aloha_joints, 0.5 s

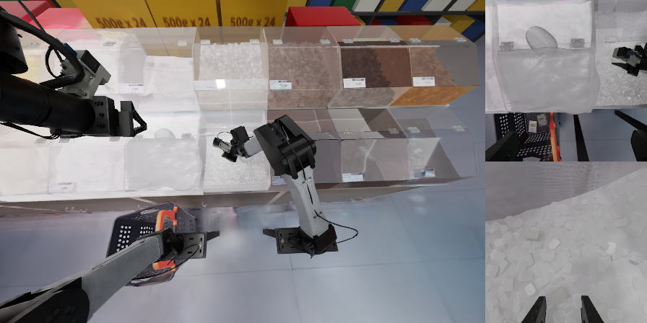R joints 29 142 76 12 -26 -38, 420 80 -89, 27 64 -72, 95 -30 9, 31. L joints 12 77 98 -83 6 11, 277 270 315, 48 -1 -88, -1 -100 0, 92. Camera 52 -1 570, 43 -3 -90, -4 -100 1
[0.216, 1.341, 1.706, -1.451, 0.112, 0.195, 1.00, 0.499, 2.475, 1.329, 0.212, -0.447, -0.659, 0.34]

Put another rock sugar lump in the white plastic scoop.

[0.216, 1.341, 1.706, -1.451, 0.112, 0.195, 1.00, 0.512, 2.495, 1.353, 0.207, -0.433, -0.663, 0.16]
